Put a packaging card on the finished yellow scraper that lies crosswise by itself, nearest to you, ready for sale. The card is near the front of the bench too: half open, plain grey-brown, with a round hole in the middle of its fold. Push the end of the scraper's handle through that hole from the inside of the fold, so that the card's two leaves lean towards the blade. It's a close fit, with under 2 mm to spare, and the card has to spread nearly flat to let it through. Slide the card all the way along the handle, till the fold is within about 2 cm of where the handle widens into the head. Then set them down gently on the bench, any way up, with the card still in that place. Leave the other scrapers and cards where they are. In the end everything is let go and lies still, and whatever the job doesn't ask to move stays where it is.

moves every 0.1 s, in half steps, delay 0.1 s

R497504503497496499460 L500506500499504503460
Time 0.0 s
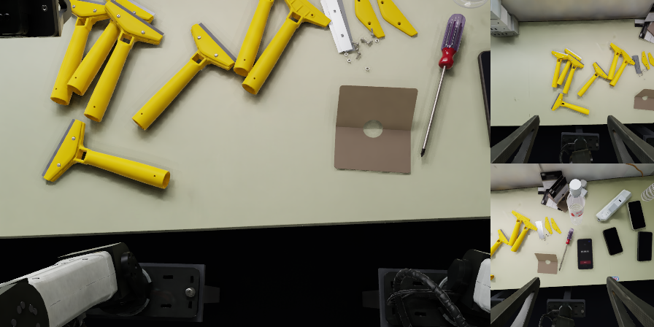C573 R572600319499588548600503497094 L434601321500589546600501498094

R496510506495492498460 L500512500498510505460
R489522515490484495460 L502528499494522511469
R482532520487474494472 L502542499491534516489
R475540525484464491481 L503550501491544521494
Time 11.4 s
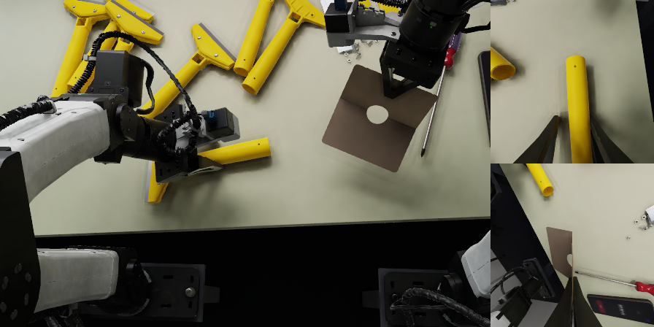C573 R536647315479593470535536586001 L475674304566575507510500401042

L505502481502506484500
L505502481501506491500
L505502479499504492500
L505502479499502492500
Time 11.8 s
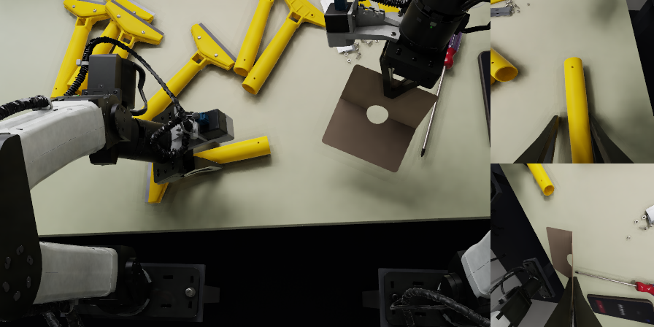C573 R536647315479593470535536586001 L475674304568573507509501400042

L505502481499502492500
L502502484498502494500
L499502487
L498502490
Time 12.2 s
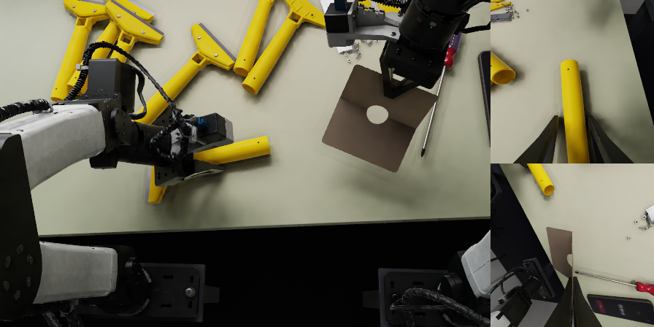C573 R536647315479593470535536586001 L476674303571570507507502400042

L499502492
L499502492
L498502494
L498502494
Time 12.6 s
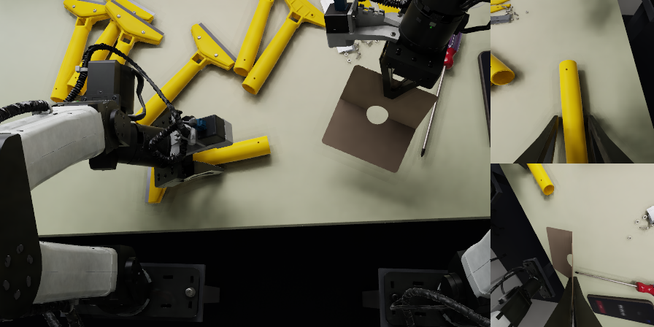C573 R536647315479593469535536586001 L476674302572570507507502400042

L498502494
L498502494
L498502494
L498502494
L498502494
L499502496
L499502496
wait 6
L491498499498496501500
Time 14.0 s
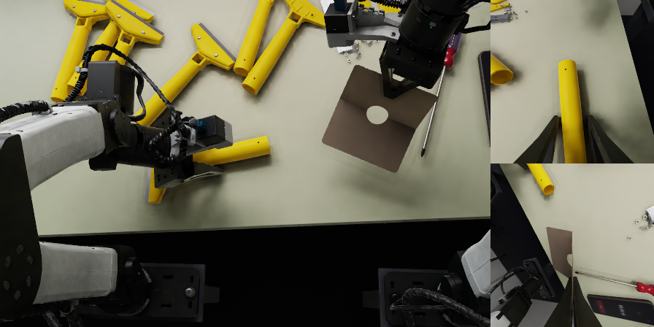C573 R536647315479593469535536586001 L476674302572570506507502400042

L485494500
L474494499500490500500
L468494502502488499500
L474500506504490500500
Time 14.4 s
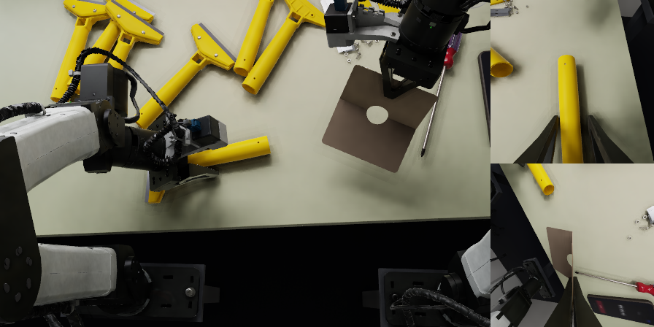C573 R536647315479593469535536586001 L472674301571570507512498401042

L483504507506496500500
L493504509506500500500
L493504509506500500500
L495502510504500500460
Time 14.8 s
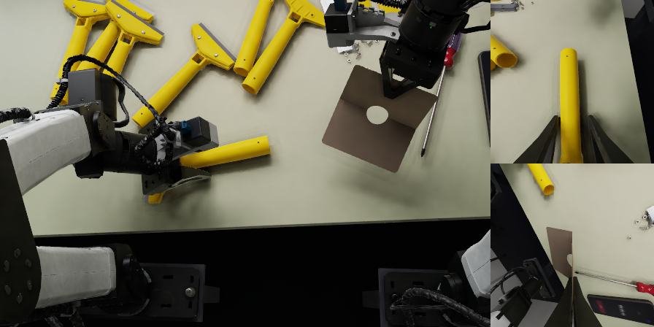C573 R536647315479593469535536586001 L471674300571570509514499401042

L495500510504498500460
L499500509504500500478
L499500509504500500478
L499492509504500500478
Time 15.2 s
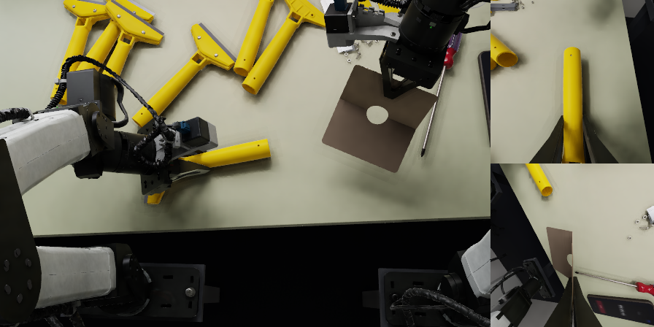C573 R536647315479593469535536586001 L470674301571570509514499401023

L500482511
L505460513499496498490
L510438520499494496490
L517418536491486493490
L523406549483478490490
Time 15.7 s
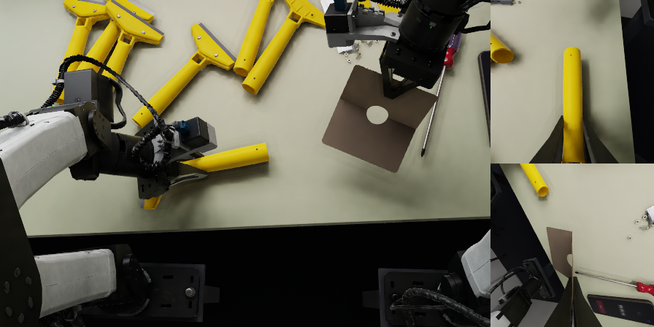C573 R536647315479593469535536586001 L470671299569572507516494401023

L532404548473472487490
L534408538468470485490
L530420533473474485490
L526432528480478487490
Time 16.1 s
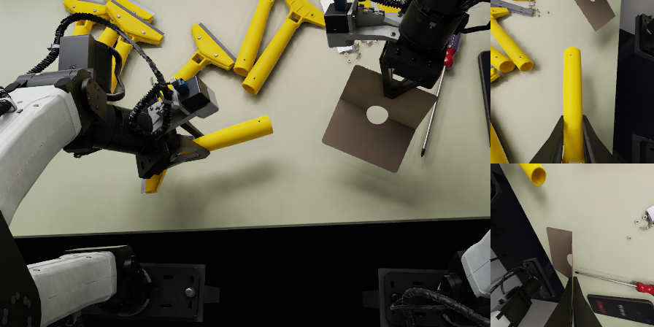C573 R536647315479593469535536586001 L472661303569572504527480406023

L523448525490486487490
L520458524499492487490
L519464527508496488490
L519464531513498489490
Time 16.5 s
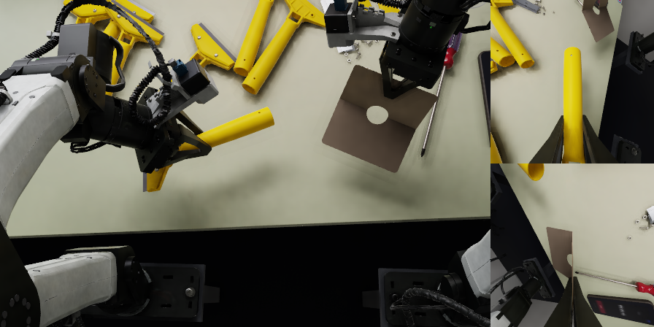C573 R536647315479593469535536586001 L473658302569572501535468412023

L518464534517500489490
L518464534517500489490
L514466531517500489490
L512474525513500490490
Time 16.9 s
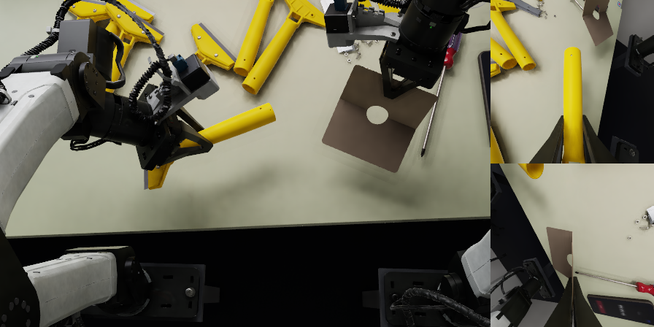C573 R536647315479593469535536586001 L475655304570571503535469411023

L509486518510500494490
L505494513507502497490
L502498510506502498490
L499500509
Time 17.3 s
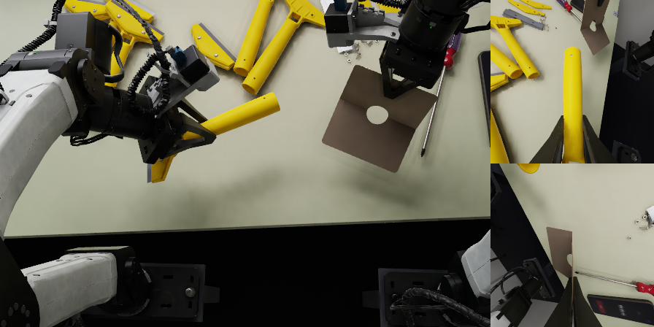C573 R536647315479593469535536586001 L476653305573569505534471410023

L498502505
L497504503
L498504501
L498504501
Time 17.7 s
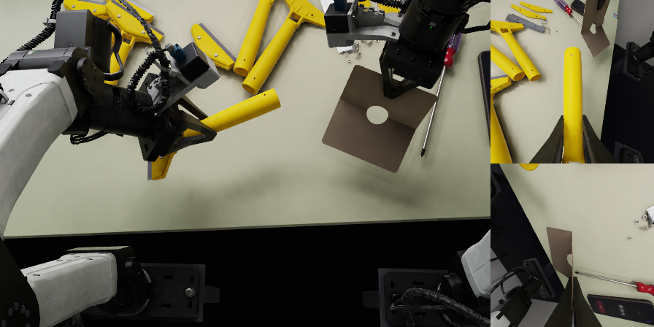C573 R536647315479593469535536586001 L476653306573568506533472410023

L497504499
L497504499
L499504498
L499504498
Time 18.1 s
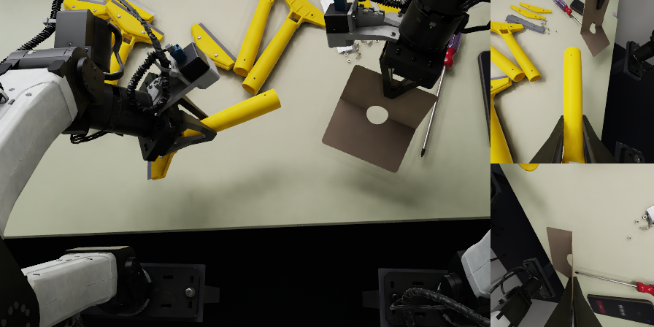C573 R536647315479593469535536586001 L476653306573568505533472410023

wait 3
R500502500498504501499 L503498501496496500490
R501504497499508503499 L505496502491492499490
R500508496496518506499 L514488508478484498490
R502512493495526510499 L520480513467476498490
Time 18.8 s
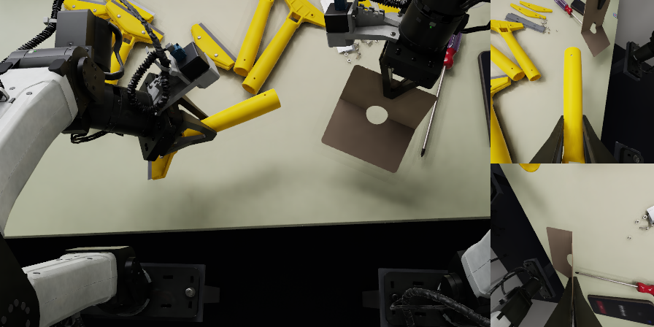C573 R536647315478592469537537585001 L476652307573568505535470411023

R501516491492536514499 L529474514457472495490
R500514494494542517499 L532474509449468496490
R495508498497546520499 L531474503442464495490
R493504498500548522499 L533472498438464496490
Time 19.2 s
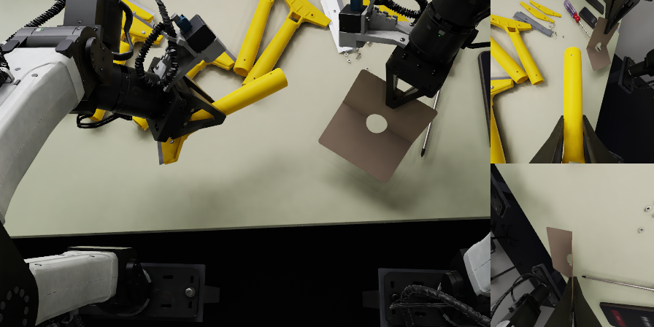C573 R537651312466588466550547573001 L481648311573568503544456422023

R491500499502548521499 L534470493436462495490
R490496502502548523499 L536470492437462497490
R491496504502548523499 L535468491435462498490
R491498504501550523499 L537466490433464499490
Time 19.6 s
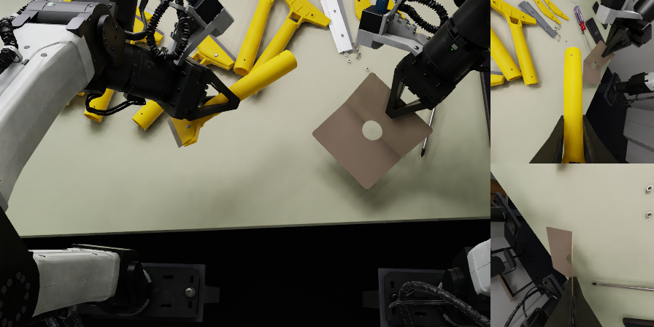C573 R537654310453583471560555559001 L486644313574567500553441440023

R491496504501548525499 L537466490434464500490
R491494504501548525499 L536466488434464500490
R491492506501548525499 L535468486434464502490
R491492506499548526499 L536468488433464505490
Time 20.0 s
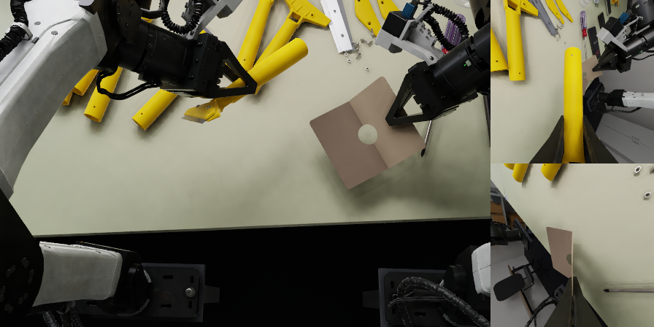C573 R537656308437575480566565537001 L492637314575565494561427468023

R491494506500546528499 L538468487433464505490
R492494507500546528499 L537470485434466507490
R494494507500544528499 L538472483434466507490
R494494507500544528499 L538474483433466509490
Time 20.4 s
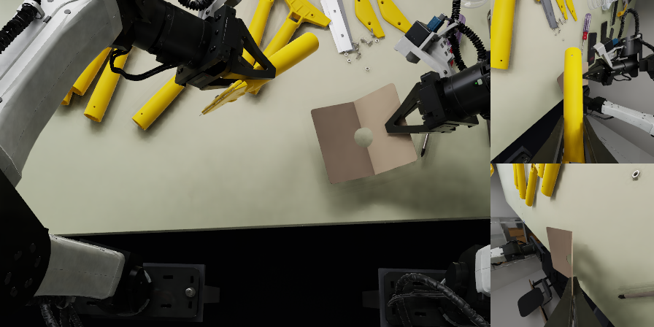C573 R537658306425566491564575515001 L499631315576564489564424497023

R496492506503544529499 L538476483433466509490
R496490506501544530499 L538476483433466511490
R496486506502544532499 L538480481434466513490
R498484507504542531499 L538482481434466513490
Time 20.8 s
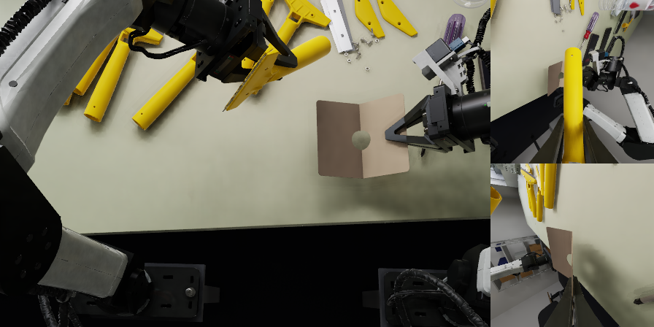C573 R537659304417556503556583498001 L505627315576563484565427522023

R498482507505538528499 L537488479435466515490
R498480507506534526499 L537492479435466515490
R499480509508524520499 L539496478436468517490
R500480511508518516499 L539498480436468517490
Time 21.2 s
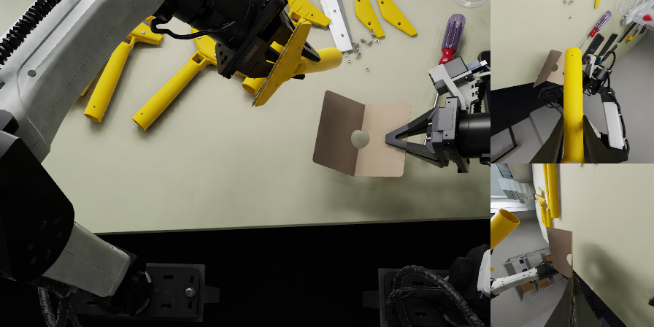C573 R536659302412545517542589483001 L512625314575562478563442552023

R500482511511512511499 L539502480436468519490
R499486509511508506499 L539506478437468520490
R498488505512504504499 L539512478438468522490
R500488506513504501499 L537512479443470520490
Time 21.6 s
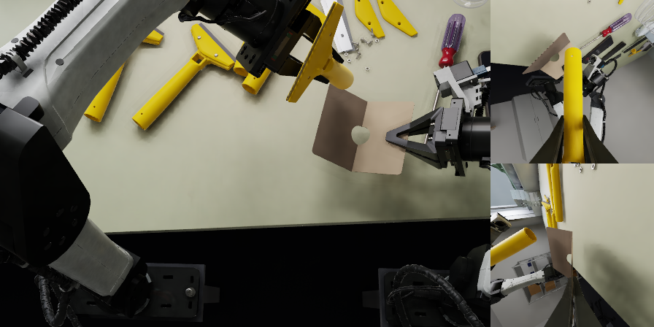C573 R536658303411541520538590480001 L519625312574561472558463572023

R500490504513502501499 L528512485455476516490
R500492504511502500499 L525510488462480513490
R501496504506502500499 L523508493470482512490
L524508495474484510490
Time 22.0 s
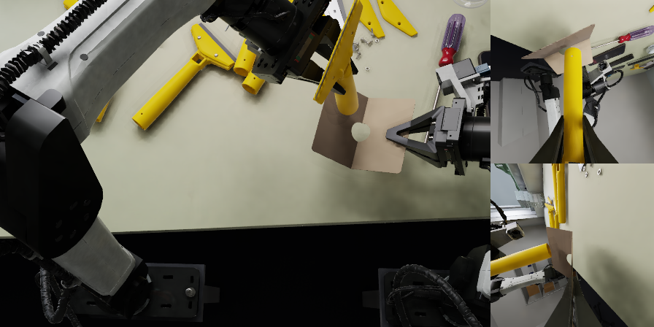C573 R536657304411540523537591484001 L522627310572560467553481583023

L524508495476486510490
L520506496481488507490
L518508497481490507490
L517508495481490507490
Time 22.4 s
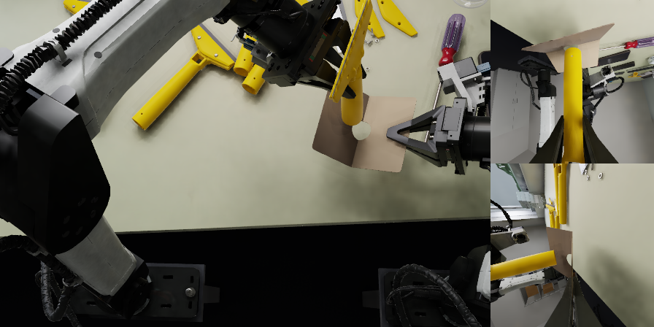C573 R536657304412540524537592485001 L524628309572560465549492587023

L516508496485492506490
L512506497489494504490
L510504498494496502490
L508504499
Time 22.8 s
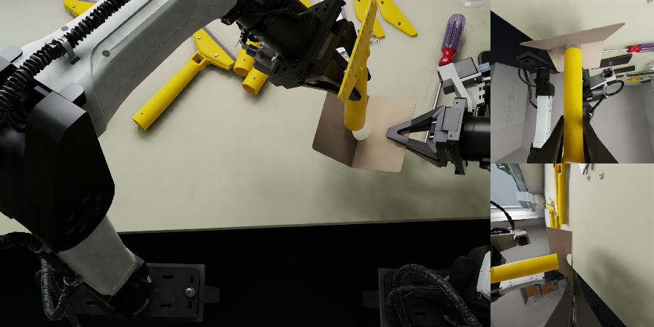C573 R536657304412540524537592485001 L525629309572560464546497588023

L506504498
L506504498
L503504497
L501504497
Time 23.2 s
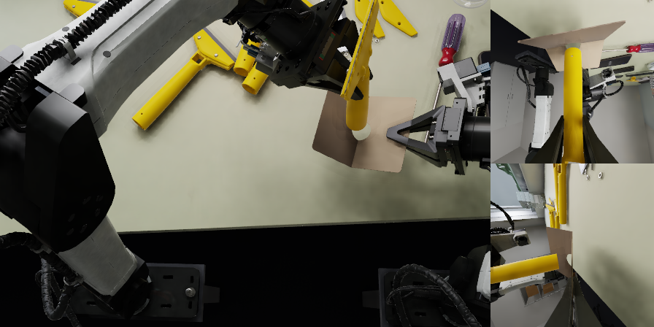C573 R536657304412540524537592485001 L526629309572560465546498589023

L501504497
L499504498
L499504498
L499504498
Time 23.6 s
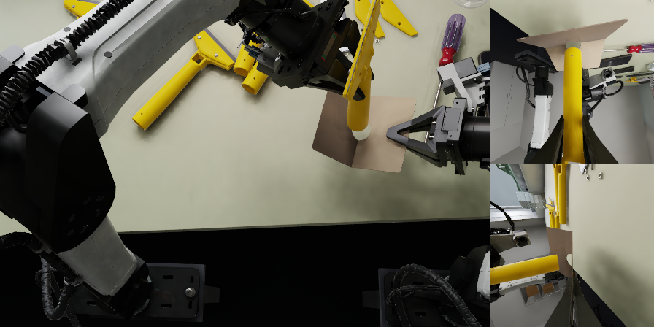C573 R536657304412540524537592485001 L527629309572560464545498589023

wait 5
R498488501503500507499
R498478501505500513499
R496474501505498513499
R496472501504498511499
R495478504503498507499
R498482507502498506499
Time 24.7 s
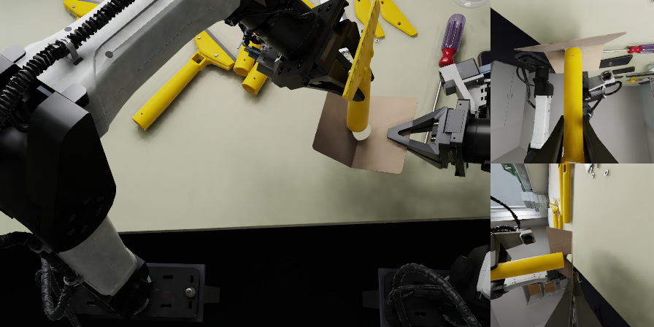C573 R536655303410536525534593486001 L526629309572560464545499589023

R499484509504498505499
R500484511504498505499
R502484510506500504499
R503486512
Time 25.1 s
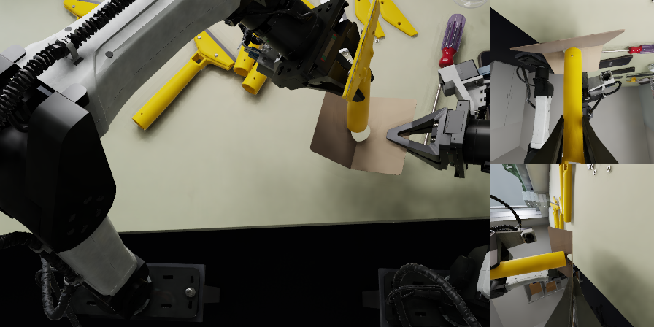C573 R536654303410535524533593486001 L526629309572560464545499589023

R502490510
R500492506
R500496504
R500500500
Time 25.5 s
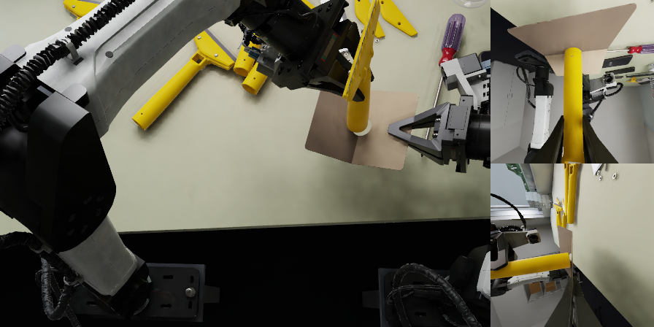C573 R536653304409534525532594488001 L526629309572560464545499589023

hold
hold
hold
hold
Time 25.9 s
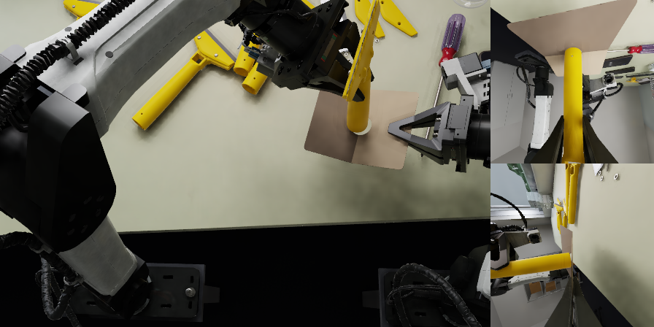C573 R536652304409533525531594488001 L526629309572560464545499589023

R500500500
R500496500
R498494501
R498490501
R496492501
R493492503
R489492504
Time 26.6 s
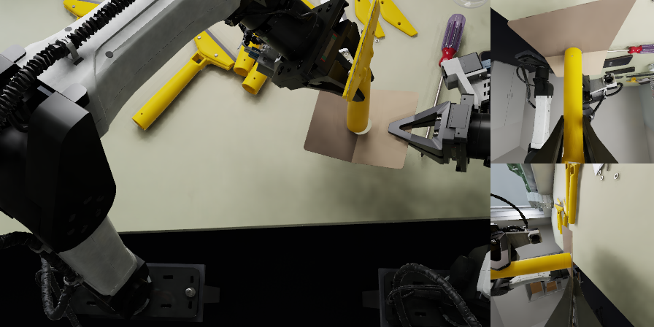C573 R536652304409533525531594487001 L526629309572560464545499589023

R487492505
R488494507505498496499
R489496504506498498499
R491498504506498498499
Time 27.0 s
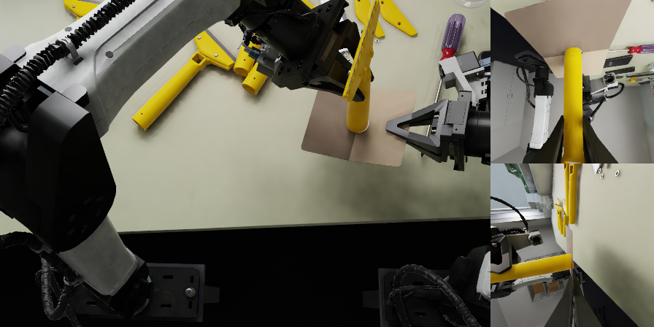C573 R535651304409533525530594484001 L526629309572560464545499589023

R493496503507498497499
R494494502507498497499
R496492501507498497499
R494492502509498496499
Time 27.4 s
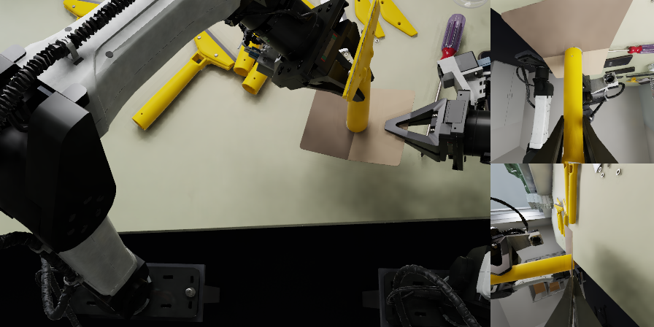C573 R535651305409533525530594484001 L526629309572560464545499589023

R494492502509498496499
R496492501507498497499
R496494501507498495499
R494494502507498495499
R496494501507498495499
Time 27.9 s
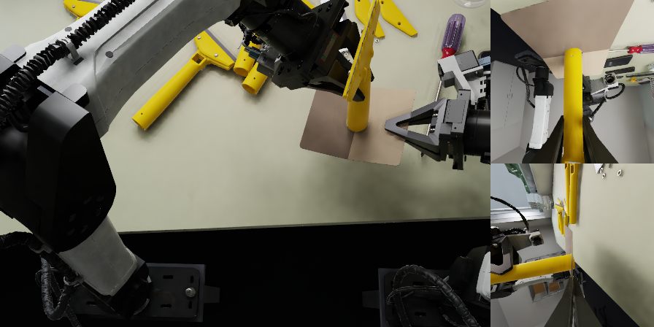C573 R535651305409533525530594485001 L526629309572560464545499589023

hold
hold
hold
hold
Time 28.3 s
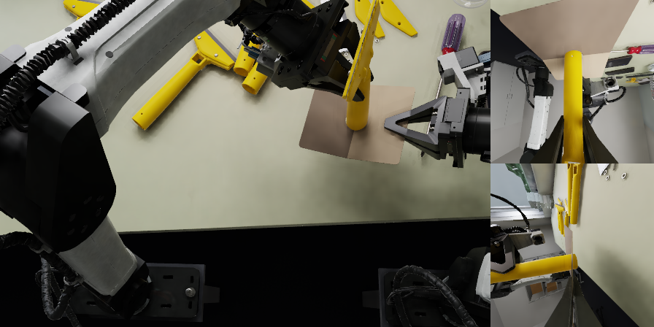C573 R534650305409534525532594487001 L526630309572560465545499589023

hold
L502508499
L504516499
L507542497
L511564496
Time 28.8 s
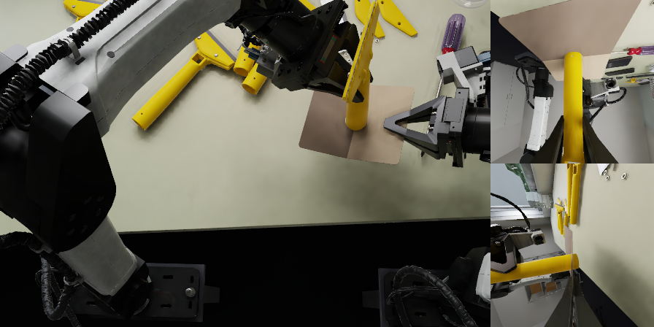C573 R534650305410535525533594487001 L526632309572560465545498589023

L515578494
L516582496
L514570497
L514556499
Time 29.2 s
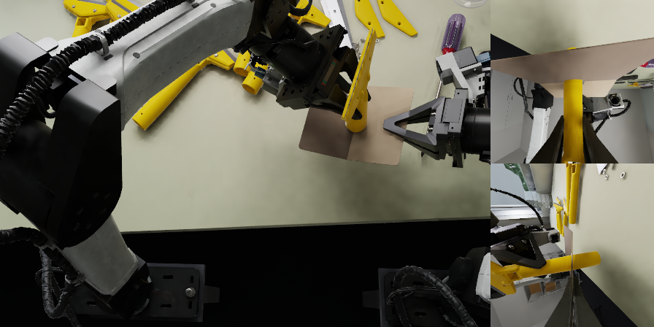C573 R534651305410535524533593487001 L528643308572560464546498589023

L511536500
L509522501
L507510502500500500522
L506506500500500500522
